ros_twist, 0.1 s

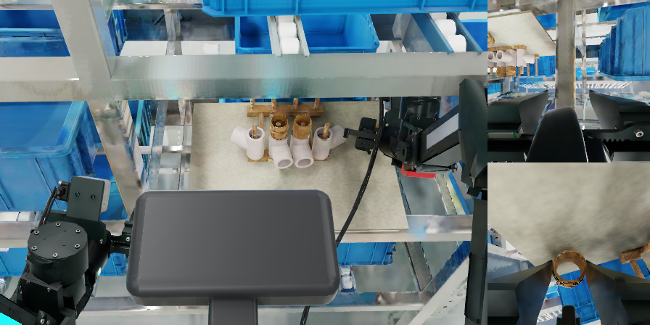R 551 -273 -17, 69 15 -71, 5 97 26, 36. L 312 176 133, 89 -16 -43, 18 98 0, 64. Camera -47 -7 799, 55 -1 -83, -2 -100 0

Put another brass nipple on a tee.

right_twist: {linear: {x: -0.067, y: 0.042, z: 0.082}, angular: {x: 0.96, y: -0.06, z: -0.57}}
right_gripper: {position: 0.020}
left_twist: {linear: {x: 0.000, y: 0.000, z: 0.000}, angular: {x: 0.00, y: 0.00, z: 0.00}}
left_gripper: {position: 0.063}
